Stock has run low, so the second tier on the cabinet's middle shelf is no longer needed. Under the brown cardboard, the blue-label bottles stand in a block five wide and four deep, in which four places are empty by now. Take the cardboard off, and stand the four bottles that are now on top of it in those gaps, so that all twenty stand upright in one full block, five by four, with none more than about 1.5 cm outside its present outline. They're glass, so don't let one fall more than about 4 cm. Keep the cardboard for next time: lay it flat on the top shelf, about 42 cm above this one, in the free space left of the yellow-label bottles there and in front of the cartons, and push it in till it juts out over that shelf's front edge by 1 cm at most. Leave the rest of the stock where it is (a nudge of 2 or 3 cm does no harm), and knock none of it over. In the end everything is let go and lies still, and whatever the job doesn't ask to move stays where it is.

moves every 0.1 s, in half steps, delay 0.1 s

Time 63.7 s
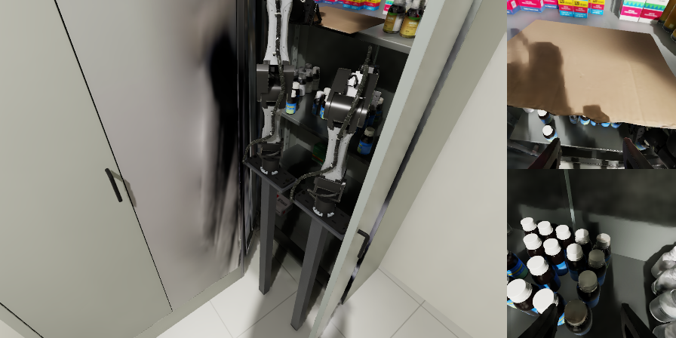C541 R609631499548543577585501447055 L549563507568544559568493427055

R479540390485514510500 L497508500506508516500
R478544389484514508500 L498508501503506510500
R478546389482514510500 L498508501502504506500
R479548390482514510500 L498506501
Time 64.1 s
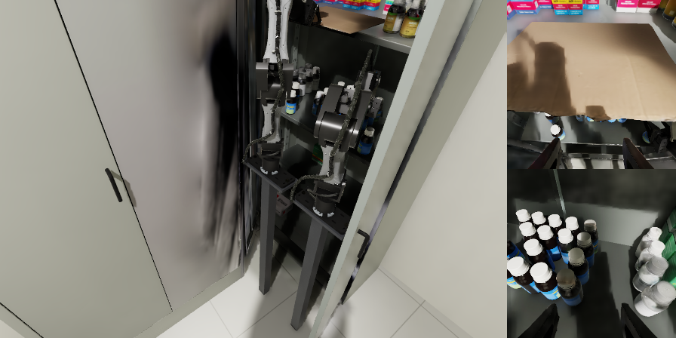C541 R606630487551543574582501443055 L549563507567546558566499425055

R480554397481512511500 L498506501
R480558407481510511500 L498506501
R480560420482510513500 L498506501
R486558439482508513500 L501506502
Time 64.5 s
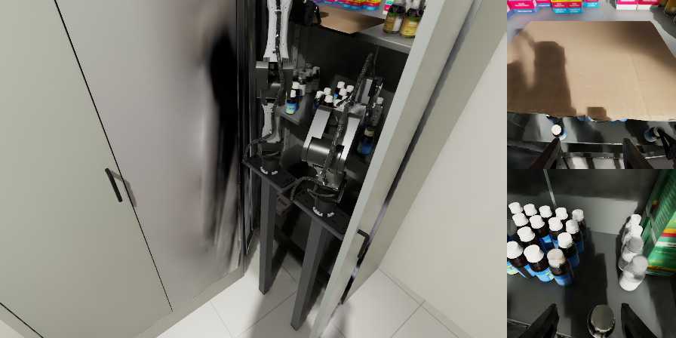C541 R603630475554544572579501439055 L549564508567547558565500424055

R486564452483506511500 L501506502
R488566461484504508500 L501504502
R486568465485504507500
R489558468488504507500
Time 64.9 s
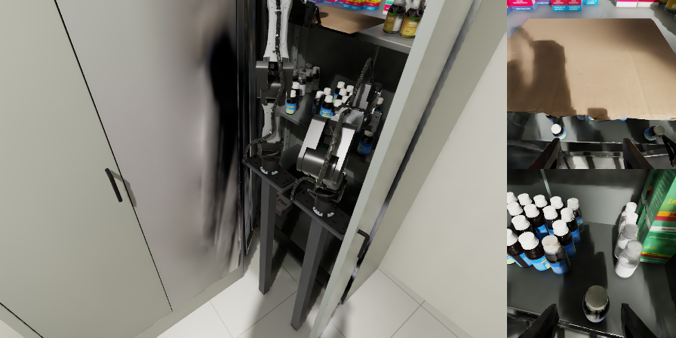C541 R602634470554547569578501438055 L549565508567547557565499424055

R491552471489504506500
R491548474489504506500
R491548474491504505500
R491544476491504505500
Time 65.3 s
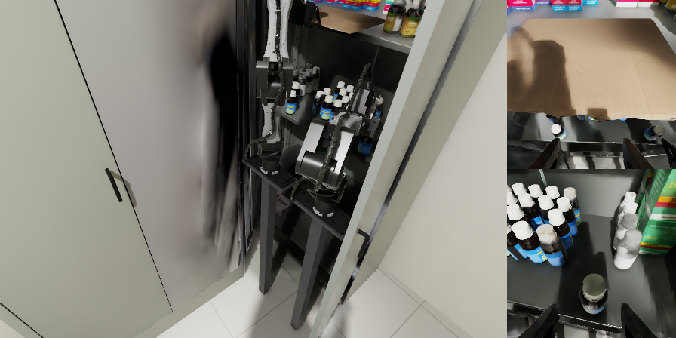C541 R601638468555549568578501437055 L549565508567547557565499424055

R492538481493502504500
R494530484493502504500
R494528484494502502500
R494528484493502504500
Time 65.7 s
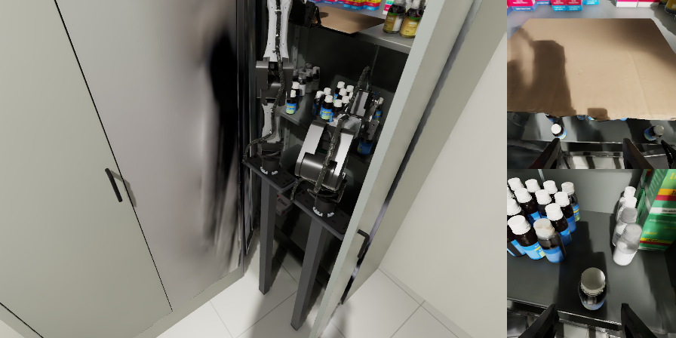C541 R601639467555549567577500437055 L549565508567547557565499424055

R494528484494502505500
R495522488495500504500
R497518490495500504500
R496514493
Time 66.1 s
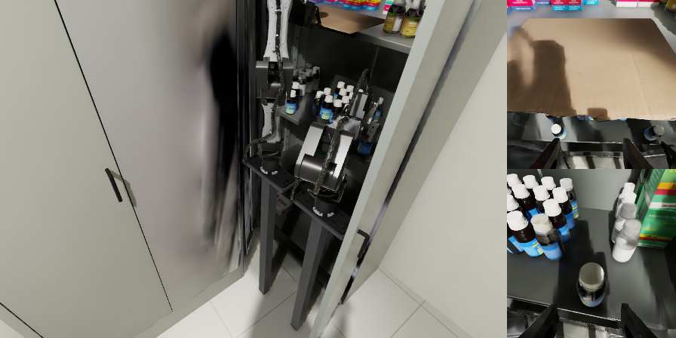C541 R600641466555550567577500436055 L549565508567547557565499424055

R499508496
R499506498
hold
hold
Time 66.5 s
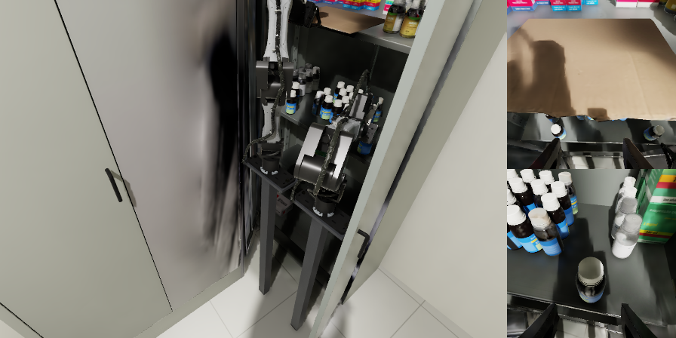C541 R600643465555552566577500436055 L549565508567547557565499424055

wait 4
R514500517 L507508515
R528500534 L511514529
R546494553 L519514539
R556482571505498496500 L522502539
